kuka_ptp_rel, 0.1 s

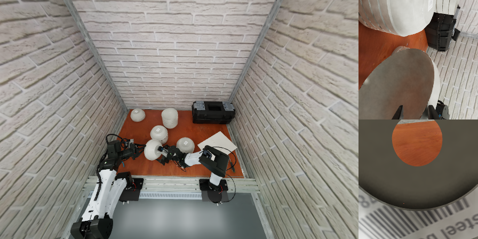R joints 62 100 37 38 -9 -8, 194 99 80, 29 86 -43, 95 -31 4, 93. L joints 8 33 28 -35 54 -66, 197 195 191, 56 -74 -38, 36 -19 91, 24. Camera -112 -50 877, 64 0 -77, 1 -100 1

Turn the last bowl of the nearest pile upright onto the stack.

R: PTP_REL {A1 -1.78, A2 -0.65, A3 -1.12, A4 4.27, A5 -2.56, A6 0.84}
L: PTP_REL {A1 -4.12, A2 0.62, A3 -1.03, A4 6.48, A5 -2.97, A6 -5.43}
L: GRIP(24.3)
